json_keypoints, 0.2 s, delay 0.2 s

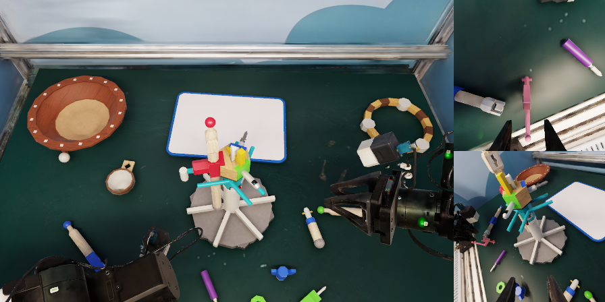R 234 -175 212, 38 82 -43, 79 -53 -30, 31. L 105 147 90, 25 -11 -96, -42 -91 0, 36. Camera 4 10 703, 54 -1 -84, -1 -100 1
{"right": {"points": [188.2, -272.8, 263.9, 213.9, -161.5, 219.4, 254.0, -188.3, 204.1]}, "left": {"points": [74.6, 160.2, 205.5, 92.8, 121.1, 90.1, 116.6, 172.0, 90.3]}}

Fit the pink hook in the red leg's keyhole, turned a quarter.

{"right": {"points": [188.2, -272.8, 264.0, 213.5, -161.1, 219.6, 254.6, -188.7, 204.0]}, "left": {"points": [80.2, 155.3, 188.0, 100.1, 112.8, 74.0, 123.9, 163.9, 73.1]}}
